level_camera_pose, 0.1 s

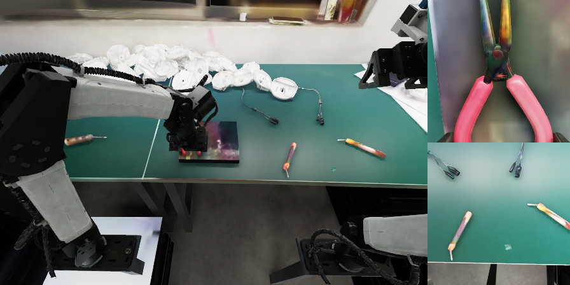R 364 241 352, 1 87 49, 100 0 -2, 94. L -79 509 389, 1 97 26, 100 0 -4, 68. Camera 547, -1 78 63, 100 1 0
R591560338501587549600500498094 L480627347501597526600500496068

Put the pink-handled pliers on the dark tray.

L480627347501596527600500496087
